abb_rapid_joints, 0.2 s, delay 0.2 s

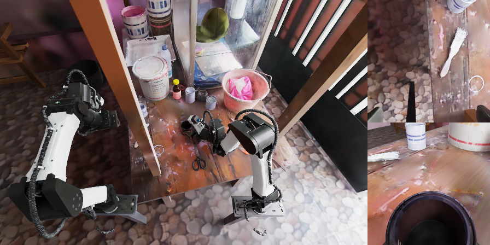R joints 30 121 39 62 -26 -9, 364 -13 32, 52 80 -30, 84 -54 1, 59. L joints 8 72 72 -69 8 -5, 271 324 203, 37 -8 -93, 17 -97 15, 92. Camera -129 -5 826, 56 1 -83, 1 -100 -1
T_ROB_R: MoveAbsJ [30.3,121.2,39.4,62.4,-25.5,-9.3], vmax, fine, tool0;
T_ROB_R: g_MoveTo 59.0;
T_ROB_L: MoveAbsJ [7.9,72.4,72.3,-69.2,7.6,-4.9], vmax, fine, tool0;
T_ROB_L: g_MoveTo 92.5;

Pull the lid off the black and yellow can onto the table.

T_ROB_R: MoveAbsJ [29.5,121.0,38.7,62.7,-25.2,-8.8], vmax, fine, tool0;
T_ROB_R: g_MoveTo 45.4;
T_ROB_L: MoveAbsJ [11.4,70.7,77.4,-70.7,5.4,6.4], vmax, fine, tool0;
T_ROB_L: g_MoveTo 94.0;
